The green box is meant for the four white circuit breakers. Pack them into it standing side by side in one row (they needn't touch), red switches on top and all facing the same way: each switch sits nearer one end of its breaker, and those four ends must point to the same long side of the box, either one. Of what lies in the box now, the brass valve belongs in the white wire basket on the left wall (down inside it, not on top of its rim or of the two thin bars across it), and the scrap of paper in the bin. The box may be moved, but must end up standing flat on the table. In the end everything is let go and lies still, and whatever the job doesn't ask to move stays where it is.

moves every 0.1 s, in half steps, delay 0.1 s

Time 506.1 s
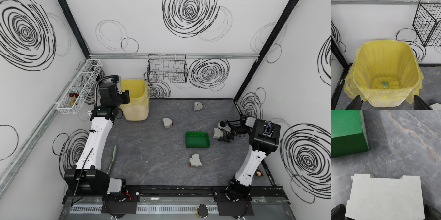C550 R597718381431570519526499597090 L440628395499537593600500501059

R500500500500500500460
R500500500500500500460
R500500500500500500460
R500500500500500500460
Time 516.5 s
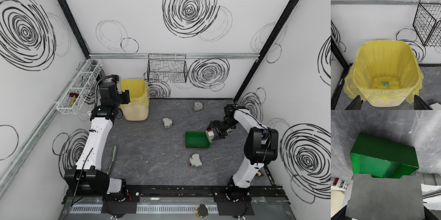C550 R573695366444583494520507402073 L440628395499537593600500501059

R480500516490538534490
R482498513492530530490
R481496514500520525490
R480494516503512523490
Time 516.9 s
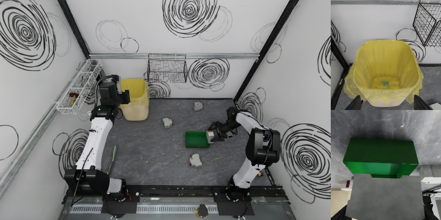C550 R573696365438578498502499400073 L440628395499537593600500501059

R480492516505506519490
R480492516505504519490
R481492514506504517490
R481492514506504517490
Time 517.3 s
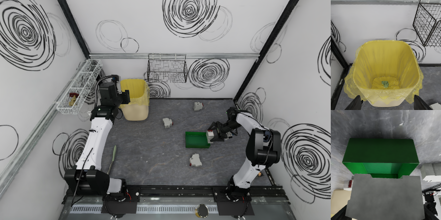C550 R573696365437578500499499400073 L440628395499537593600500501059

R484494512505504516490
R486494508504502514490
R490494506503502511490
R494498503501500507490
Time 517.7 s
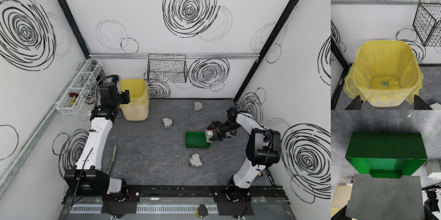C550 R571695367433574502498501400073 L440628395499537593600500501059

hold
hold
hold
hold
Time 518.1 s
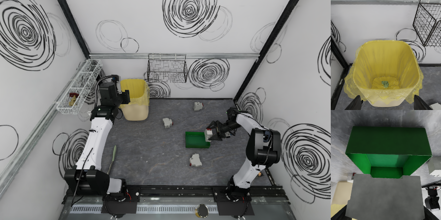C550 R570695367431572503497502400073 L440628395499537593600500501059

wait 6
R495528502504498497490
R488546505508498498490
R485550506510498499490
R493550505505498498490
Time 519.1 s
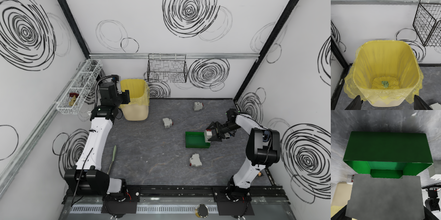C550 R570698367431572503497502400073 L440628395499537593600500501059

R494542506
R498540503503500499490
R499536497
R499530497500500500490
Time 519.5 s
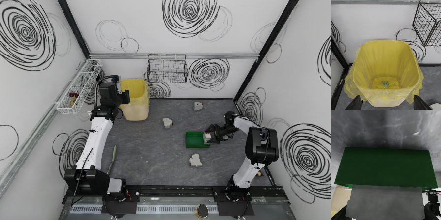C550 R570704367431572503498503400073 L440628395499537593600500501059

R498526499
R497520501
R497520501501500498490
R499520502
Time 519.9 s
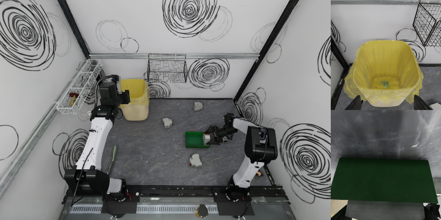C550 R570707366431572503498502400073 L440628395499537593600500501059

R499524502498500499490
R500522500
R498518499
R498510499
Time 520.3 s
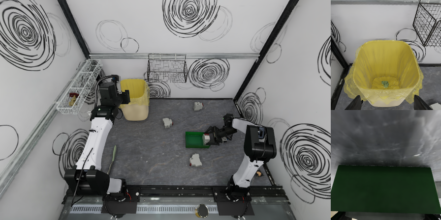C550 R570710366431572502498501400073 L440628395499537593600500501059

R498506499
R498506499
R498506499
R499506497
R501504498
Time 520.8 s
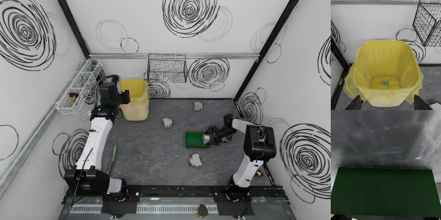C550 R570710367431572502498501400073 L440628395499537593600500501059

hold
hold
hold
R500502500501500498514
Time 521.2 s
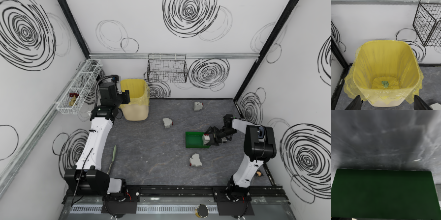C550 R570711366431572502498501400073 L440628395499537593600500501059

R500500500501500498507
R502500501501500498506
hold
hold
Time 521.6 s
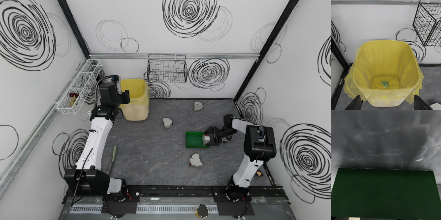C550 R569711367431572503498502400080 L440628395499537593600500501059

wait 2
R504478489495498497500
R505452478491496495500
R507432483503486486500
R508420493519476478500
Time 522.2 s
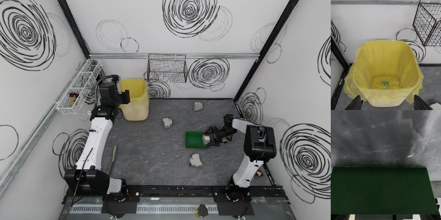C550 R570709365431573500498499400080 L440628395499537593600500501059

R509422509529468473511
R505432519531464469511
R507450536531462469506
R508462548532462467500
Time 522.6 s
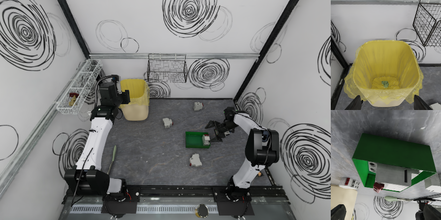C550 R570697368440580503512512402090 L440628395499537593600500501059

R510474556532462467500
R509490562528462465500
R508504564527462464500
R509506567527462464500
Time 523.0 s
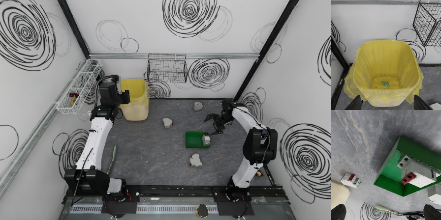C550 R570691378452587508532526409090 L440628395499537593600500501059

R508504571528462465500
R509502574531462465500
R508502576533462466500
R507504577534460464500
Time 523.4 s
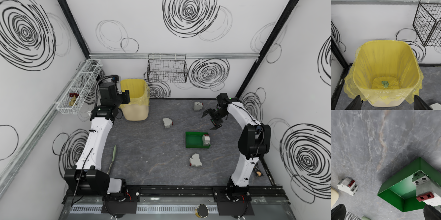C550 R570691387463592512551531420090 L440628395499537593600500501059

R508502585536460465500
R507502591538460464500
R506502592540462465500
R505502594540462465500
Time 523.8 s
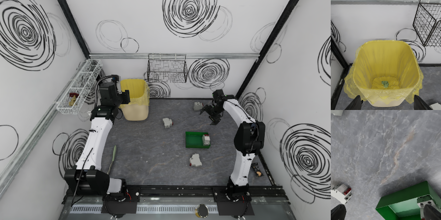C550 R570692397474594519569533436090 L440628395499537593600500501059

R503500598542462466500
R503498602543462464500
R503498602543462464500
R502498604545462465500
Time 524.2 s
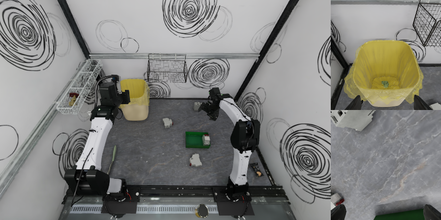C550 R570693407483594530584530454090 L440628395499537593600500501059

R501496606545462464500
R501496606547462465500
R499494609547462465500
R497492608549462465500
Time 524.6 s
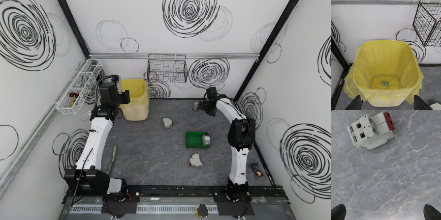C550 R570695417489591541594522475090 L440628395499537593600500501059

R499488589540472474500
R496490580536476477500
R497494571533480477500
R496500569532480479500
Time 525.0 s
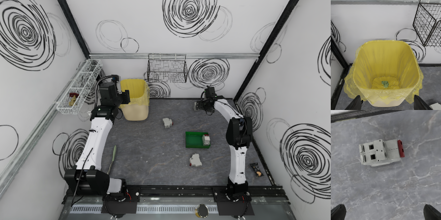C550 R571697426492586551599514492090 L440628395499537593600500501059

R496500557527486485500
R498506549521488487500
R499510543518490487500
R498516540518490487500
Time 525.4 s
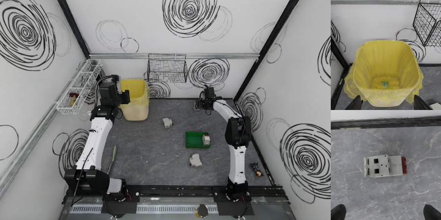C550 R570697431493582557600508500090 L440628395499537593600500501059

R499516538517492489500
R499516538517492489500
R498514540517492489500
R498510536515494490500
